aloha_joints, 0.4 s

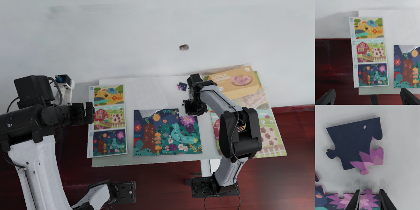R joints 9 114 78 -56 -1 9, 344 -176 18, -4 0 -100, -1 -100 0, 29. L joints 14 77 97 -84 7 12, 274 279 295, 45 -1 -89, 0 -100 1, 95. Camera 52 23 828, 40 -2 -92, -6 -100 0
[0.244, 1.347, 1.691, -1.466, 0.117, 0.213, 1.00, 0.155, 1.985, 1.354, -0.985, -0.009, 0.162, 0.31]

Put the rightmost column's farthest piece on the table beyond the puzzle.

[0.244, 1.347, 1.691, -1.466, 0.117, 0.213, 1.00, 0.160, 1.967, 1.314, -0.938, -0.004, 0.170, 0.30]
